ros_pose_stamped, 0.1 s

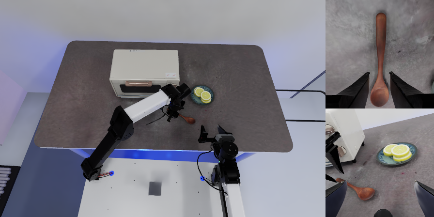R 233 -261 116, 94 22 -24, 15 -95 -28, 88. L 337 -103 59, 11 -21 -97, 88 -43 19, 27. Camera -104 -24 945, 46 0 -89, 4 -100 2
right_pose: {position: {x: 0.2329, y: -0.2614, z: 0.1156}, orientation: {x: -0.788, y: 0.023, z: -0.595, w: 0.158}}
right_gripper: {position: 0.0878}
left_pose: {position: {x: 0.3367, y: -0.1032, z: 0.0586}, orientation: {x: 0.846, y: 0.520, z: -0.006, w: 0.119}}
left_gripper: {position: 0.0268}

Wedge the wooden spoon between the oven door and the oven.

left_pose: {position: {x: 0.3427, y: -0.1035, z: 0.0395}, orientation: {x: 0.850, y: 0.513, z: -0.007, w: 0.119}}
left_gripper: {position: 0.0260}
